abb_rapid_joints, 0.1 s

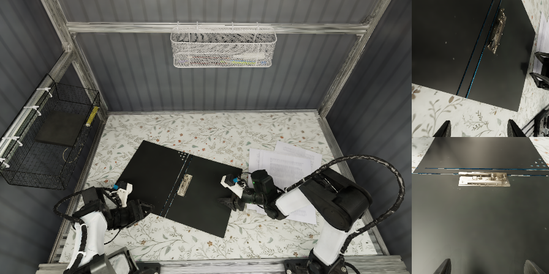R joints 34 105 27 46 -30 -18, 269 -17 44, 33 83 -45, 93 -36 1, 65. L joints 27 58 25 -48 48 8, 188 261 84, 43 -62 -66, 8 -70 71, 53. Camera -120 61 880, 63 -2 -78, -2 -100 0
T_ROB_R: MoveAbsJ [33.9,104.8,27.4,45.7,-29.5,-18.4], vmax, fine, tool0;
T_ROB_R: g_MoveTo 65.1;
T_ROB_L: MoveAbsJ [27.4,58.3,25.0,-47.8,48.4,7.5], vmax, fine, tool0;
T_ROB_L: g_MoveTo 52.6;

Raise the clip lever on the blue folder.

T_ROB_R: MoveAbsJ [41.8,108.0,36.9,37.6,-18.4,-12.4], vmax, fine, tool0;
T_ROB_R: g_MoveTo 68.3;
T_ROB_L: MoveAbsJ [8.4,52.6,24.7,-42.1,32.4,-7.2], vmax, fine, tool0;
T_ROB_L: g_MoveTo 43.7;
